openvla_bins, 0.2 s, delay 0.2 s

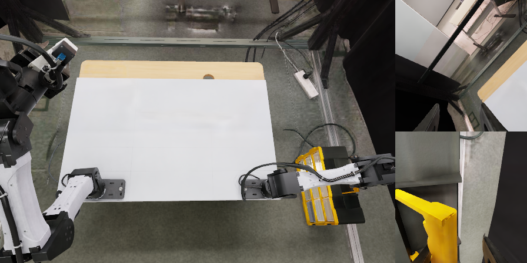R 777 244 1241, 36 25 90, 93 -18 -33, 51. L -323 -177 577, 11 -76 64, 58 57 58, 44. Camera 934, 5 -35 -93

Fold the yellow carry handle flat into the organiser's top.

127 125 124 128 144 121 140 128 128 128 128 128 128 124
